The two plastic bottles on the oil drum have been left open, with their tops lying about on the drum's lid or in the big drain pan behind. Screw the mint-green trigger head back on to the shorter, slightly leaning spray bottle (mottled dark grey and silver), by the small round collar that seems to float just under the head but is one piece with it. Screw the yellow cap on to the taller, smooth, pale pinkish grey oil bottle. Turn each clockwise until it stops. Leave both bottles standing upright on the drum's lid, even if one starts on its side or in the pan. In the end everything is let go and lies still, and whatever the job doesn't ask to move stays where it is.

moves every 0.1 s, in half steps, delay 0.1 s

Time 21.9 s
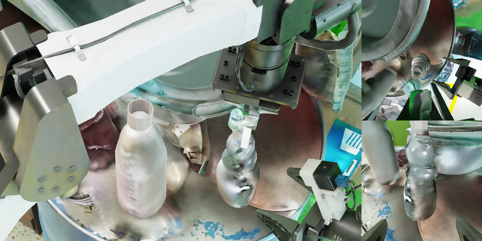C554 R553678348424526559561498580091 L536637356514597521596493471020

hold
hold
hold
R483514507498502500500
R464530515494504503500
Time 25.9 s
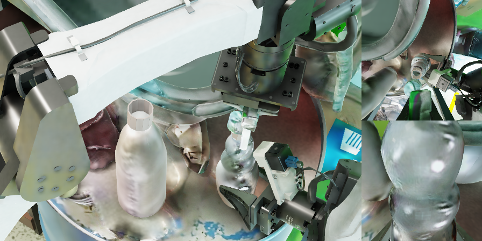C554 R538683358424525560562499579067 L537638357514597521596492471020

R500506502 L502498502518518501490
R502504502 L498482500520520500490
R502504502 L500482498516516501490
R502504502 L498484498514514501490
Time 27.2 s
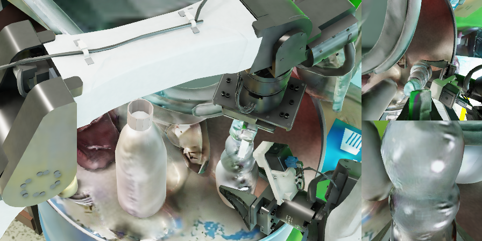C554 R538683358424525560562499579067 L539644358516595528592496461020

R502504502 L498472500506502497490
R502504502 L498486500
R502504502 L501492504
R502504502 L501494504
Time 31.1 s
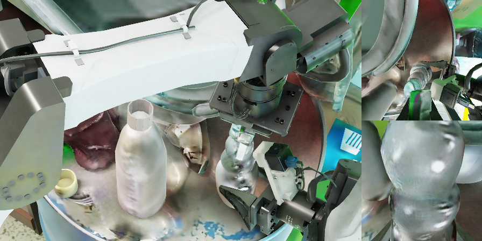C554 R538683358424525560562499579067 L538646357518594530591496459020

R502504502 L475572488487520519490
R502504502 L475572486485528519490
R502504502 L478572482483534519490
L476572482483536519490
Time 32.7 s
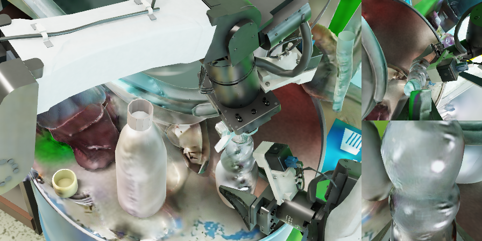C554 R538683358424525560562499579067 L537647356534593510539495408020

R502504502 L496528501498552509490
R502504502 L496522503497554507490
R502504502 L498520502499556504490
R502504502 L498518502499556504490
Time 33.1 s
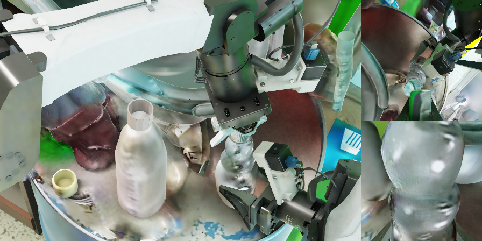C554 R538683358424525560562499579067 L536647356536593501515495401020

R498502498502500500490 L498518502499550504490
R493500495502496500490 L500516502500544502490
R490500490502494502490 L502516502500540502490
R490496490504492501490 L504518501500538502490
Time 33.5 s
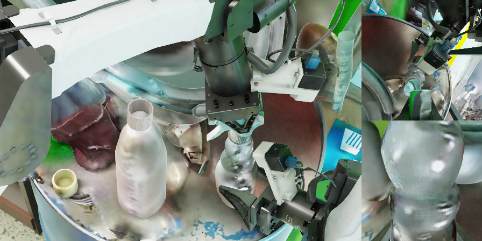C554 R538683358424525560561498579067 L535646355535593494493496400020

R487496486503490504490 L504518501500538502490
R485494486505490503490 L506516501500538502490
R485492486505488503490 L506518501500540502490
R483494483503488506490 L508518500500540500490
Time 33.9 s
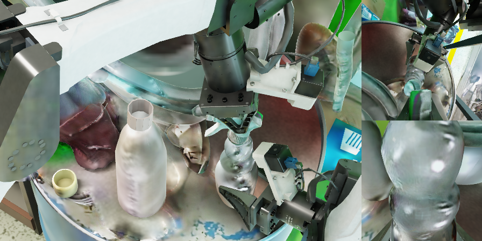C554 R538683357424525560561498579067 L535646355533594489478496402020

R481490483507486505490 L508518499502542500490
R480490481507484505490 L507516497504550499490
R500500500500500500490 L500500500500500500490
R500500500 L500500500500500500490
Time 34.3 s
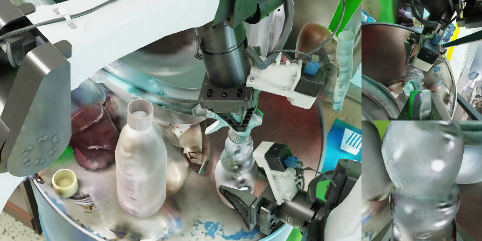C554 R538683358424525560562499579067 L535647356532594486476494403020

R498498498 L497502496
R497496496 L497502496
R497494496 L497502496
R497492496 L497502496
R497490496 L497502496
R497486496 L498502498
R497484496
R497486496
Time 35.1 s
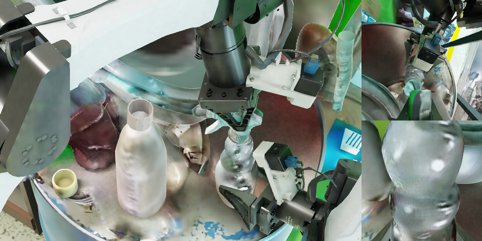C554 R538683358424525560562499579067 L535646356533593486476494403020

R497486496
R497486496
R492462501513492502490 L503484504503500495490
R487438507525484501490 L506466511506496491490
R489440506525484501490 L506468509506496491522
R489444506523486502490 L508468509506496491522
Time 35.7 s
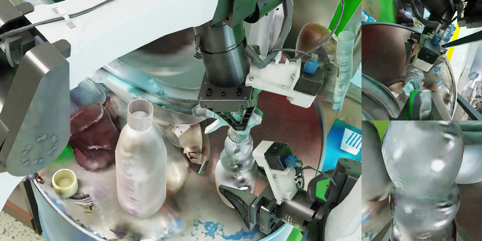C554 R538683358424526560562499579067 L535646356533593486476494403023

R489444506523486502490 L505468507505496493518
R489444506523486502490 L505468507505494493500
R489444506523486502490 L508468509504494491500
R489444506523486502490 L510472510504494491500
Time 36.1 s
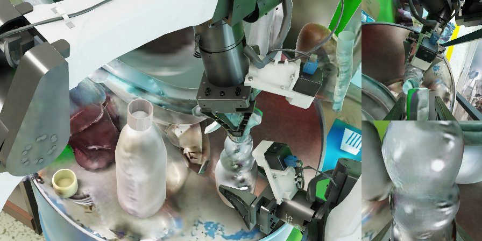C554 R538683358424526560562498579067 L534646356532594486475494403041

R489458504519486503490 L506472511504494491500
R490476502513486506490 L502472510505494493500
R491496498505490505526 L494462509503494495500
R493506495499494504526 L490454510501494496500
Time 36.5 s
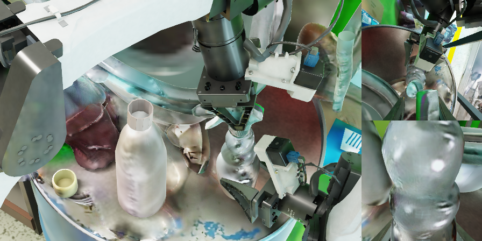C554 R538678359423522560560492580069 L535642357535593488476497403041

R502508487495496505521 L476440513500494498500
R509506484493500505500 L466434516498494500500
R522500476495500505500 L451454523501486504500
R536494467 L441484533500482508500
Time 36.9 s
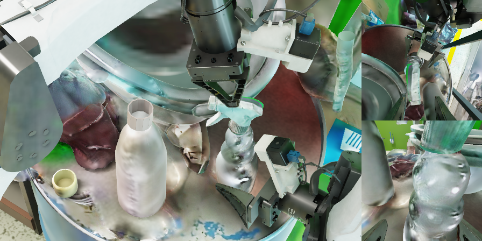C554 R539679359423522559560495580091 L529629359537592492480499402041

R536490465 L442512527497482515500
R547478467508498499500 L436516530497478515500
R559470469512498498500 L435514535498474511500
R552466482521498494500 L448516524498478509500
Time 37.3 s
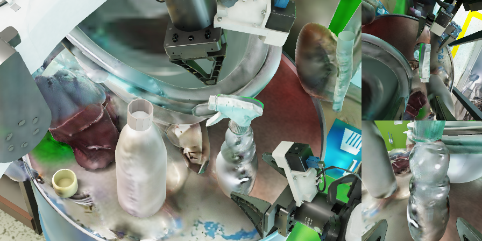C554 R546678353424526559562504578091 L520628365534594495490498401041

R531464480529496493500 L442524525498476511506
R506474456516494501500 L433534525496474511506
R501476439507498507500 L420540529494468513500
R499482449509498504500 L437532524494474511500
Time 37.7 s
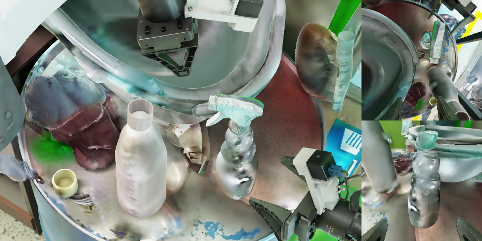C554 R550674348424524561562498578091 L509630370532595499502498400046

R486478458513496504500 L437536514494474511505
R474476460509494506500 L434544508494472511505
R463474452504494509500 L418550507494468513500
R471480465502496510500 L436540506494474511500
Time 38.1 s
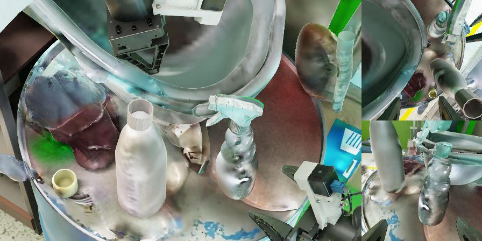C554 R548670343424522561560491579091 L499634372529596502515498401051

R465484464500494512500 L438544495494474513506
R458486463496494513500 L437552487494470513506
R448482459494492513500 L421560480492464514500
R461486467493494516500 L439546487494472511500
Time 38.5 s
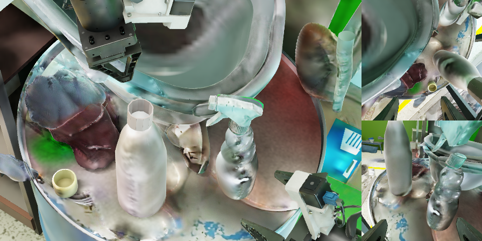C554 R543667339422520560558486580091 L489639372525597505528498404056

R462492472486494515500 L443550478494472511506
R457496476486494513500 L444560472494472511506
R449494475488494510500 L431572460492466514500
R463502478480498512500 L446556471492472512500
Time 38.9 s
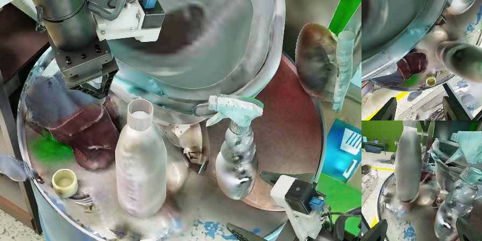C554 R536664337420517557554482582091 L481646368521597508540499408062

R462510483472498515500 L451558466492472512505
R457508490476496513500 L453568464494472511505
R449512487474494513500 L442580452492468514500
R463520485468498514500 L454562462492474512500
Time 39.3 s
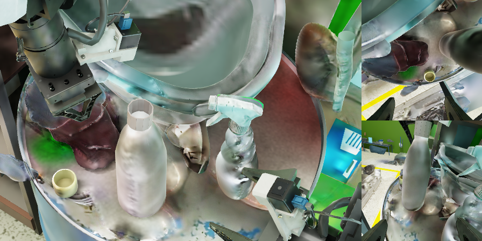C554 R529662336417516553550483585091 L474653363517598510551500414066

R464522494470500514500 L463564466490478512500
R462520505478502510500 L470568471492482510500
R461522507474502511500 L469574467490484510500
R469526506469504510500 L471568467490486510500
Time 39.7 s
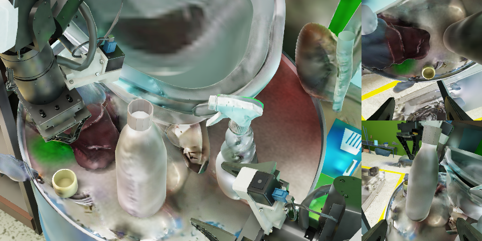C554 R522661337414515549547485587091 L470661359514599509557499418066

R477524506475504507500 L476556472492488510500
R483520507481504506500 L479546475493488507500
R485520507484504503500 L485540483493492505500
R487520507484504503500 L489538486493494505500
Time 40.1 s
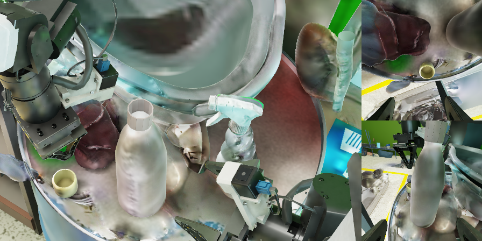C554 R518662338414516548547490588091 L469666357512599508559499420066

R485518507486504503500 L492538489493496505500
R487518507489502504500 L493544487491496506500
R485518507489502504500 L493548485491496506500
R487520507486502503500 L495552483489498506500
